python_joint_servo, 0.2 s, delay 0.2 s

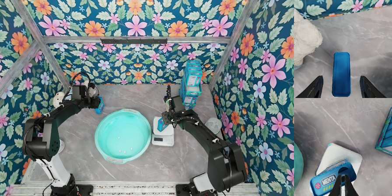R joints 19 84 60 -31 0 0, 362 -185 147, 54 18 -82, 32 -95 0, 6. L joints -1 107 73 -12 9 9, 500 266 124, 68 -17 -71, -24 -97 0, 60. Camera -112 -61 905, 63 -1 -78, -1 -100 0
right.servo_j([0.323, 1.459, 1.053, -0.542, -0.008, 0.004])
right.gripper.move(0.006)
left.servo_j([-0.023, 1.859, 1.279, -0.216, 0.152, 0.150])
left.gripper.move(0.060)

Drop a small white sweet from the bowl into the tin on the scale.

right.servo_j([0.310, 1.416, 1.040, -0.507, -0.015, -0.007])
right.gripper.move(0.002)
